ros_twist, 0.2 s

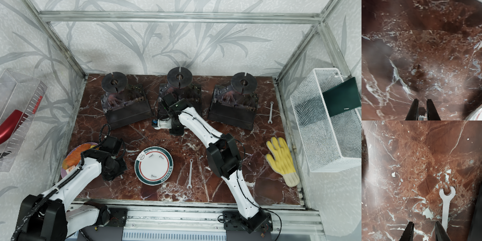R 394 14 39, 3 14 -99, 100 1 3, 26. L 186 262 28, 0 -1 -100, 50 -87 1, 10. Camera 28 -32 927, 43 2 -90, 3 -100 -1

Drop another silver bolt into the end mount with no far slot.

right_twist: {linear: {x: -0.117, y: 0.060, z: 0.026}, angular: {x: -0.08, y: 0.05, z: -0.08}}
right_gripper: {position: 0.026}
left_twist: {linear: {x: 0.062, y: 0.027, z: 0.069}, angular: {x: -0.21, y: -0.37, z: -0.17}}
left_gripper: {position: 0.000}
